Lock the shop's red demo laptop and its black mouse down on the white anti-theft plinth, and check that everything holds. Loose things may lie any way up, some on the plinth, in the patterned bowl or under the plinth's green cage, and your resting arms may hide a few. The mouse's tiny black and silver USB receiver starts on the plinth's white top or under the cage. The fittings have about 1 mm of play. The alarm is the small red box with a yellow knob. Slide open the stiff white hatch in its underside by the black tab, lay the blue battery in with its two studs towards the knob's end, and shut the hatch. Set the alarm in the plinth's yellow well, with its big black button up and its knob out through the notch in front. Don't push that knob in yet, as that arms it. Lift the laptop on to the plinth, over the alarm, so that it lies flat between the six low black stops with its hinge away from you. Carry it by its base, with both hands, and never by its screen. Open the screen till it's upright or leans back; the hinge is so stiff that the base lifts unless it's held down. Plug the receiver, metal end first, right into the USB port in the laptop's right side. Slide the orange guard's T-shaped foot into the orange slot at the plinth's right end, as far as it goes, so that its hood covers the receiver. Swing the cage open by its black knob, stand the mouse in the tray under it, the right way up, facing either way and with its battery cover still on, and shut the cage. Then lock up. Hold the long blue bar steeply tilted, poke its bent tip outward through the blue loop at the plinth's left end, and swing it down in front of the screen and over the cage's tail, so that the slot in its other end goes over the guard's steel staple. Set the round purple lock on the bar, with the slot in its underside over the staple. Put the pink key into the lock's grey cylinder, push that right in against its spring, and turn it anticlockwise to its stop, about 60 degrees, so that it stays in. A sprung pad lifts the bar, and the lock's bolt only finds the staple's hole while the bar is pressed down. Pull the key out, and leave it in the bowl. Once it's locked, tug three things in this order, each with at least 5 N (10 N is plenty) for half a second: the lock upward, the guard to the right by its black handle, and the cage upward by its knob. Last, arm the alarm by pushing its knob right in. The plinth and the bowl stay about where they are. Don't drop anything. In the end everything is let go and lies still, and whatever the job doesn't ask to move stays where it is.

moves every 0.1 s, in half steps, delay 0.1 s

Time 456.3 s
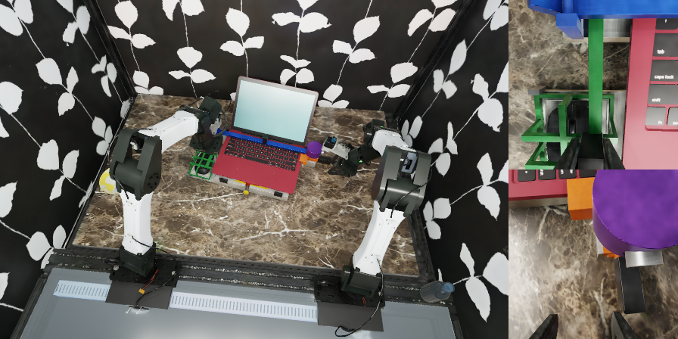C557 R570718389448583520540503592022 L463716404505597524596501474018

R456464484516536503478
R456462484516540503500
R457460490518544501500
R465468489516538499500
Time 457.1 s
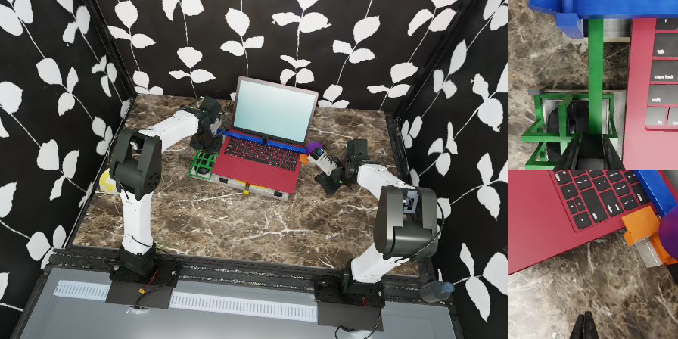C557 R553714371457581539569502573000 L463716404505597524596501474018

R459466489518550501500
R467472493516544501500
R457472491516548503500 L500494500
R456472500518554503500 L500488500
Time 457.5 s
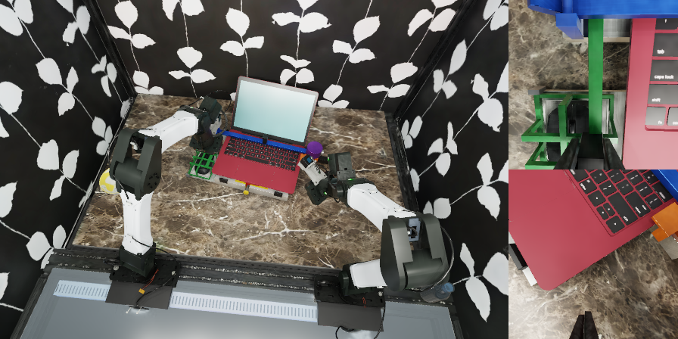C557 R546713366464580548580500560000 L463716404505597524596501474018

R462476499516548503500 L500488500
R456476502518550503500 L500482500
R455476510518556504500 L500478500
R454478508518552504500 L500476502
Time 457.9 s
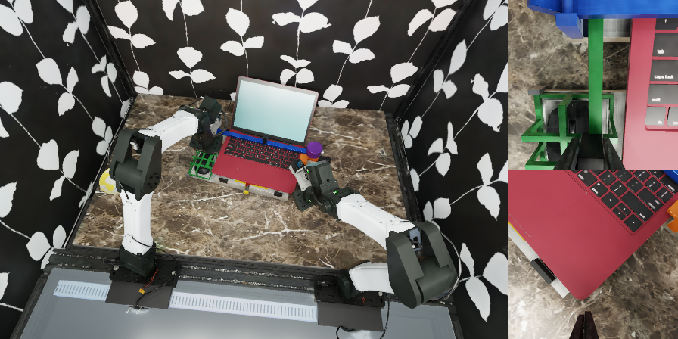C557 R535714360474580554589498546000 L463716404505597524596501474018

R447484510519552506500 L502472502
R445490517518556504500 L502468502
R442486523520554504500 L502464502
R430476528523554508500 L502464502
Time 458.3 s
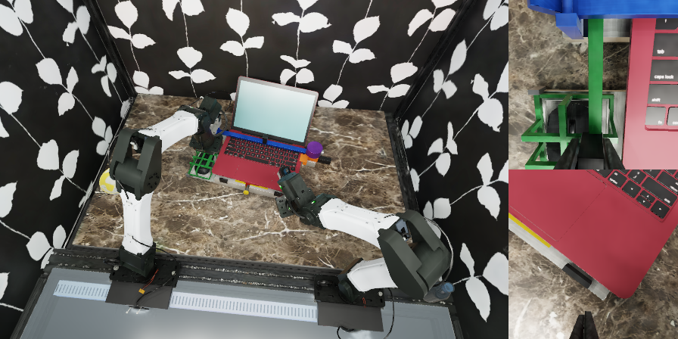C557 R525718356486581557595496530000 L463716404506597524596501474018

R428474532525556510500 L502464502
R428480526523554508500 L502464502
R427488518521552508500 L502464502
R431490516521554506500 L502466502
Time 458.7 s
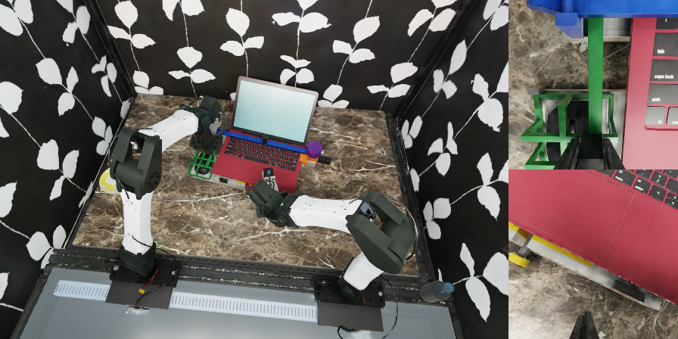C557 R511719357497578562599496510000 L463716404506597522596500474018

R433490514521552506500 L500466504
R437494511518550504500 L500468504506500500490
R449496510518544503500 L500468504506500500490
R459496509516540501500 L500470504506500500490
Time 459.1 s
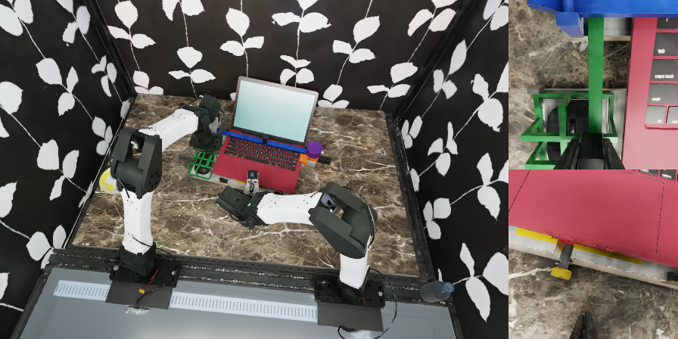C557 R498722357508576564599499489000 L463716404506597522597499474018

R471496508516534499500 L500470504508500501490
R483490507516526497500 L500470504508500501490
R495494512516518497500 L500472506508500501490
R501496516514512497500 L500472506508502501490
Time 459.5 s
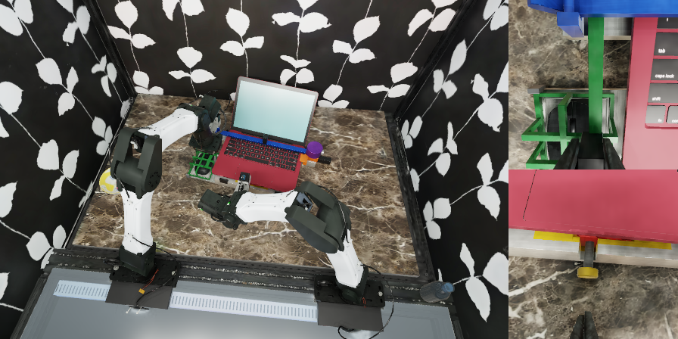C557 R493724358515575564597501476000 L463716404506598521597499474018

R502500520514506495500 L501474508508502499490
R500500522514504497500 L501474510510502499490
R496498524514504497500 L501474510510502499490
R496498526514504497500 L501474510510502499490
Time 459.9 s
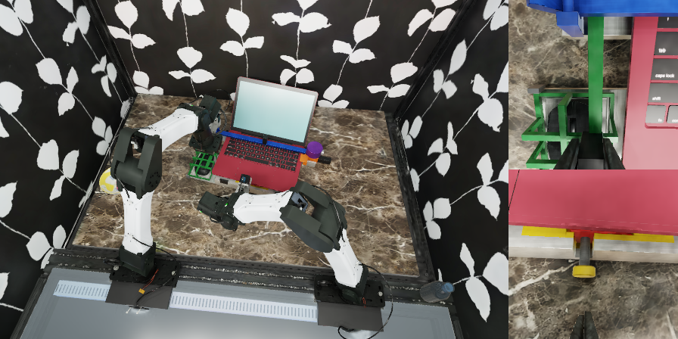C557 R494727357517575563597499475000 L463716403506598520597499474018

R496500528514504497500 L501474510510502499490
R494494527514504499500 L501474510510502499490
R492484525516502501500 L501474510510502499490
R492480521516502501500 L501476510510502499490
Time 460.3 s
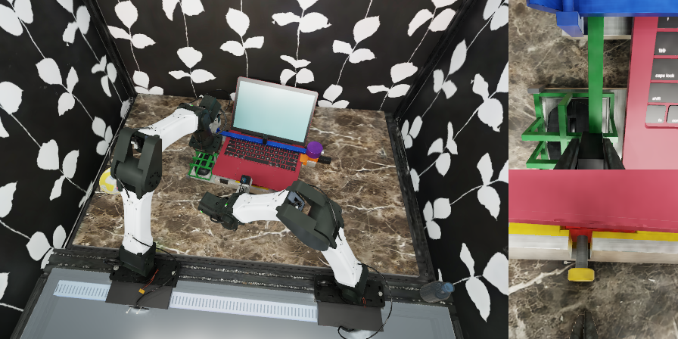C557 R494729358518575563597498474000 L463716403506598520597499474018

R492480521514502499500 L501476510510502499490
R496482518514502499500 L501476510508502499490
R496482518514502497500 L501476510508502499490
R497484516512502497500 L501476510508502499490
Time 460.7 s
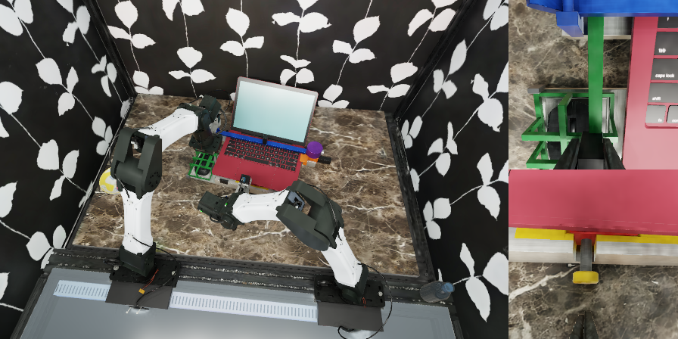C557 R494728359518574565596499474000 L463716403506598520597499474018

R497488512510500497500 L501476510508502499490
R499494506 L501476510508502499490
L501476510510502499490
L501476510510502499490
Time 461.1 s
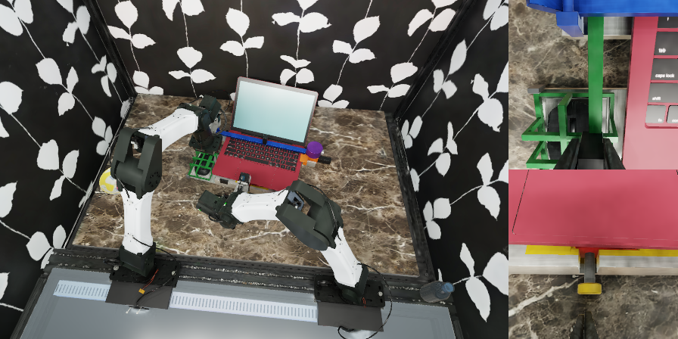C557 R494727361519571568596500473000 L463716403506598520597499474018

L501476510508502499490
L501476510508502499490
L501476510510502499490
L501474512510502499490
L501472514508502499490
L501472514508502499490
L501472514510502499490
L501472516510502499490
L501472516510502499490
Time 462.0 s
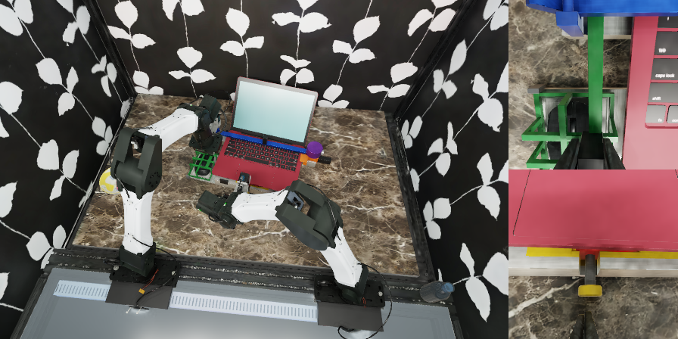C557 R494727361519571568596500473000 L463716403506598520597499475018

L503482510510502499490
L504492504510502499490
L502500504510502499490
L502508504510502499490
L502508506508502499519
L503508508508502499519
L502510506506502500516
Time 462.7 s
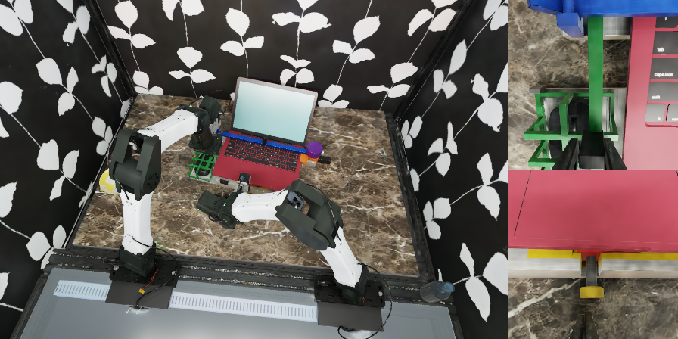C557 R494727361519571568596500473000 L463707404505596529596502473035

L504570500490500499500
L501650488468500503500
L502682480458500505500
L502676478458500505500
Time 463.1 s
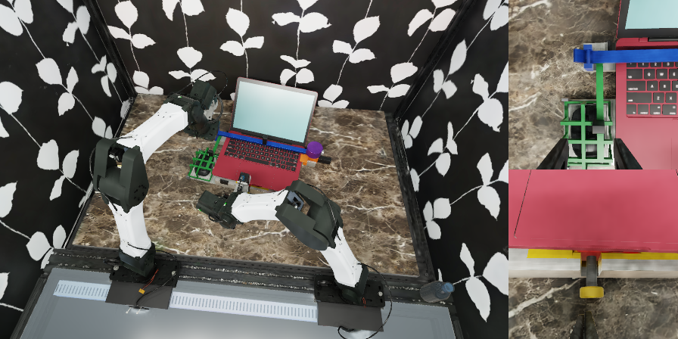C557 R494727361519571568596500473000 L463697406507591540596504474035

L502652480464500505500
L503618484470500502500
L501586490478500502500
R503502508 L497532488484498503500
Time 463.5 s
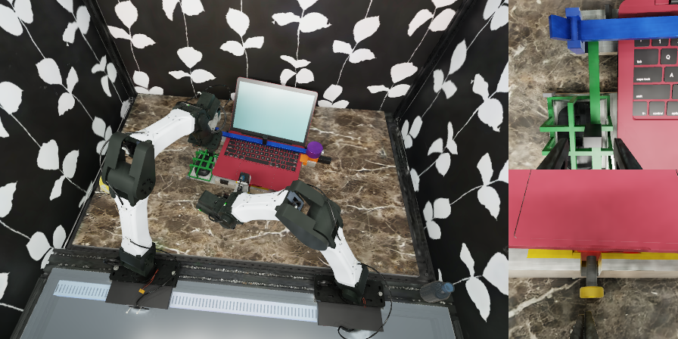C557 R494727361519571568596500473000 L464710404508595529596501472035

R505504516 L492488481488498503500
R508504521502498500500 L490446475492498503500
R510504519 L492440481
R510504521 L466436479504492502525
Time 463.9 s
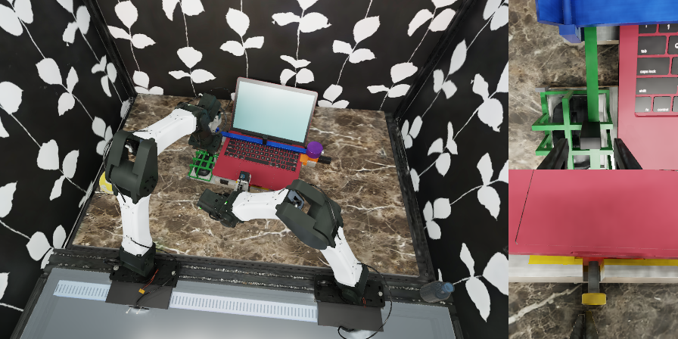C557 R494727364519570568596500474000 L463709402507597525596501472035

R510502521 L440440475512484499525
R508502519 L440456477510484501513
R510502521 L438462481512482501500
R512502525 L449470488514484501500
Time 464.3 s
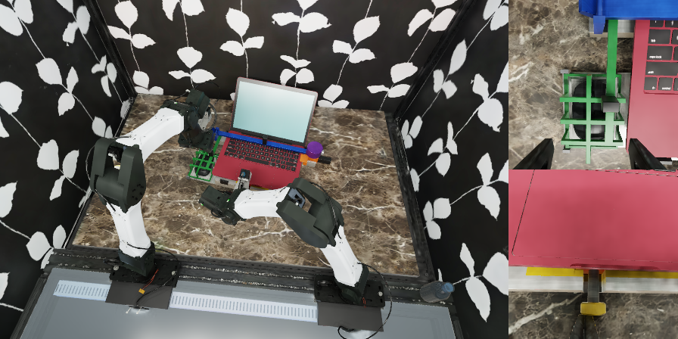C557 R494727365518571568597500475000 L456701399507595530598500478060

R512500529 L447478484512484501500
R512500525 L459478491510486503500
R510500519 L464474499512488503500
R509498517 L468480499510490503500
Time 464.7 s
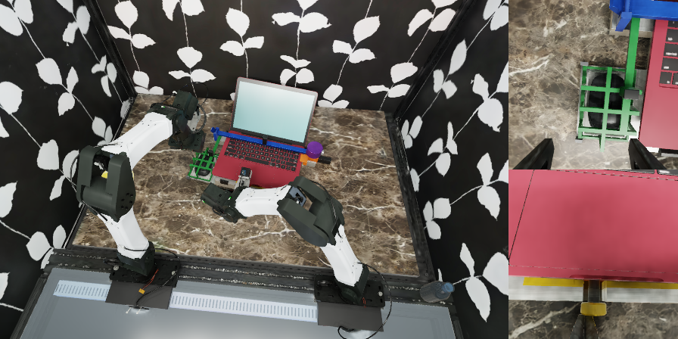C557 R494728366517571568597499476000 L450699397507593535599499484060

R509498517 L467484493508490503500
R509498517 L465482495508490503500
R509498517 L472482496508490503500
R509498517 L474482496508492503500
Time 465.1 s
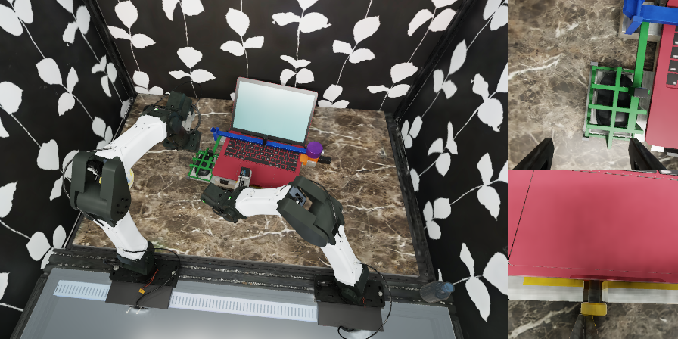C557 R494728366517572568597499476000 L446698396506592538599499487060

R509496515 L474484496506492503500
R509496515 L474486496506492503500
R509496515504504500500 L478488498506492505500
R509496515504504500500 L484490497504494506500
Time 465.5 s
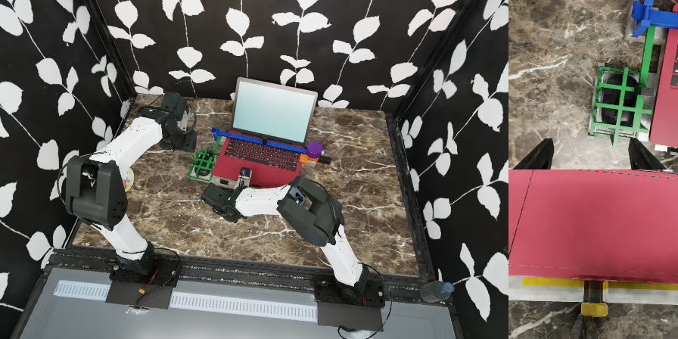C557 R494728367517572567597499476000 L444696395506592540599499489060

R509496513504504500500 L488490499502496506500
R509496515506504500500 L490492501502496504500
R509494515506504500500 L490492501502496504500
R509494515506504500500 L490492501502496504500
R509494515506504500500 L490492499502496504500
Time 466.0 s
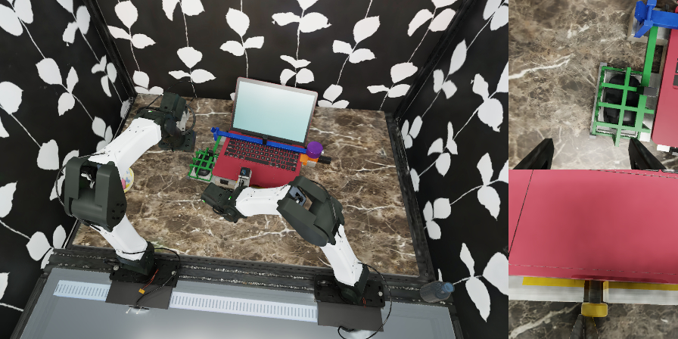C557 R494728367517572567597499477000 L443696395505591540599500490060

R509496513506504500500 L492492499
R509494513506506500500 L494494499
R509494515506506500500
R509494515506506500500
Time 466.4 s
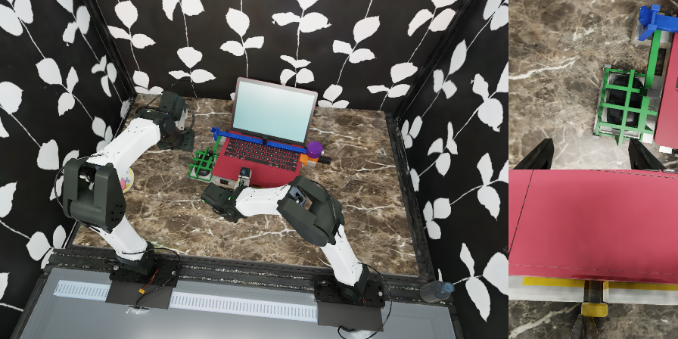C557 R494728367517572567597499477000 L442695395503591542600501491060

R509494515506504500500
R509494515506504500500
R509494515506506500500
R509494515506506500500
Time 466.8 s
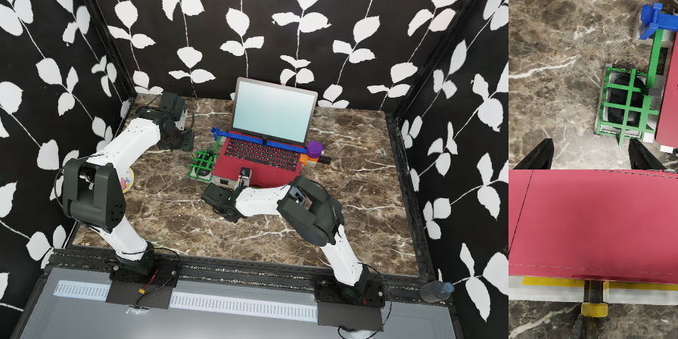C557 R494728367517572567597499477000 L442695395503591541600501491060

R509494515506506500500
R509494515506506501500
R511492517506506501500
R514490519506506501500
R514492519506506500500
R514490519506506500500
R514490519506506500500
R514490519506506500500
R514490519506506500500
R514490519506506500500
R514490519506506500500
R514490519506506500500
R514490519506506500500
R514490519508506499500
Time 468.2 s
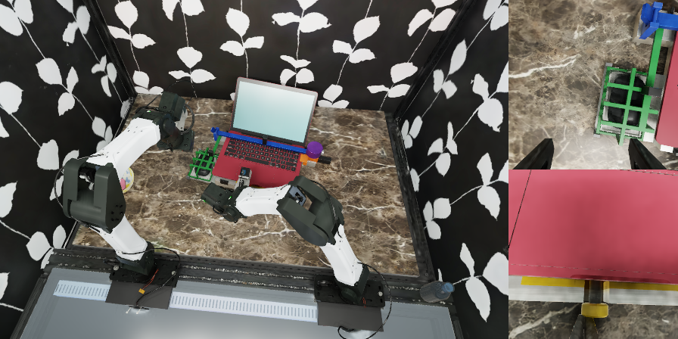C557 R494728366517573567597499477000 L442695395503591541600501491060

R514490519508506499500
R514490519508506499500
R514490519508506499500
R514490519508506499500
R514490519508506499500
R506490500508504499500
R498492478508504499500
R495474464506504500540
R492454450506504498540
R491430443504502498536
R483406439504500500511
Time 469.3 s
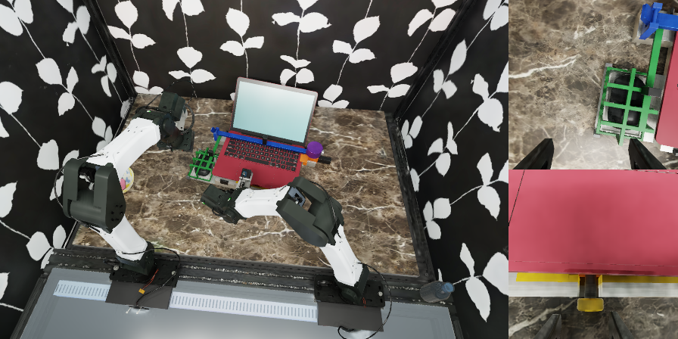C557 R495728363520572567597498474044 L442695395503591541600501491060

R482410455504498504506
R488426471504500504500
R496452478
R498468478
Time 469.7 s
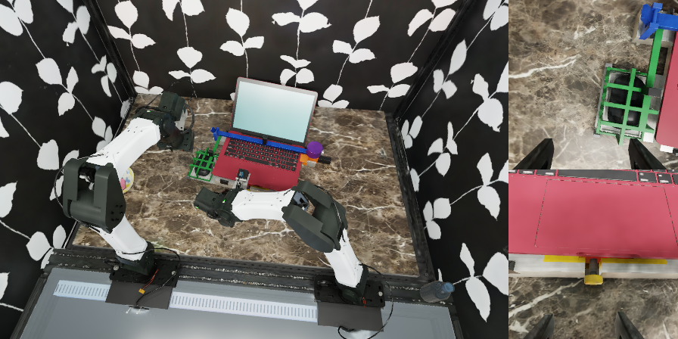C557 R493720360519571568596499474050 L442695395503591541600501491060

R496468480
R492468481
R491468485
R489472489504498506500
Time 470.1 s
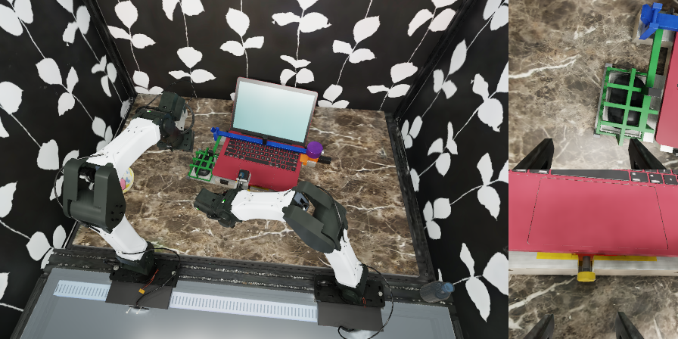C557 R493719358520571568596498474050 L442695395503591541600501491060

R494482497
R500496500
R502504500
R502506500
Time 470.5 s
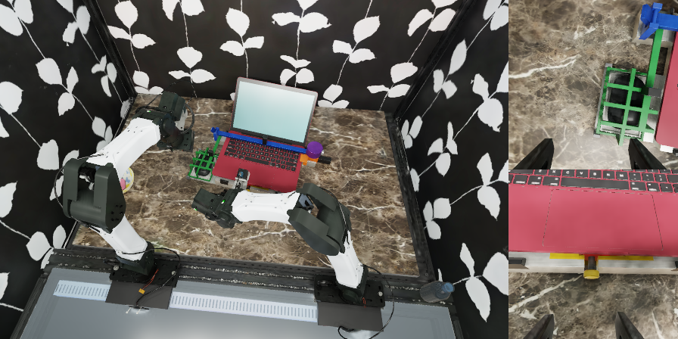C557 R492716358518570569597501474050 L442695395503591541600501491060

R502506500
R502506500
R502506500
R502506500
R502506500
R502506500
R504506498
R504506498
R504506498
R502504500
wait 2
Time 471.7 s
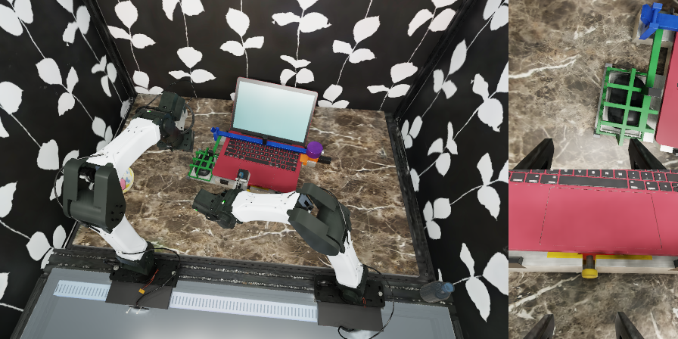C557 R493716358518570569597500474050 L442695395503591541600501491060

hold
hold
hold
hold
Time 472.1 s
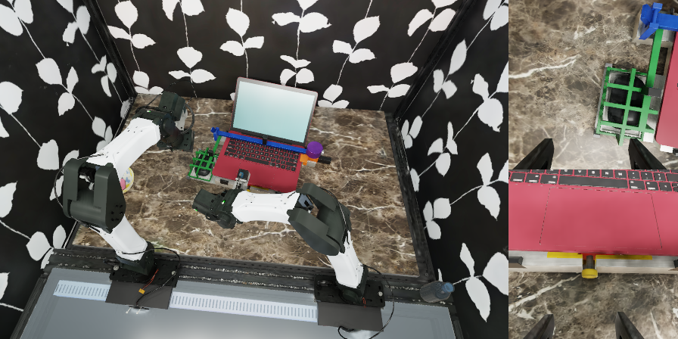C557 R493716358518570569597500474050 L442695395503591541600501491060

hold
hold
hold
hold
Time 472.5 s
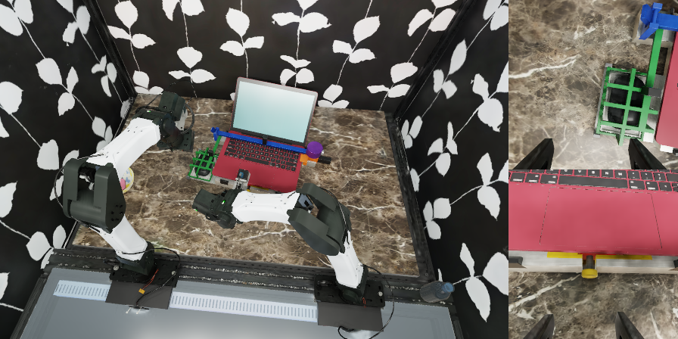C557 R493716358519570569597500474050 L442695395503591541600501491060

done
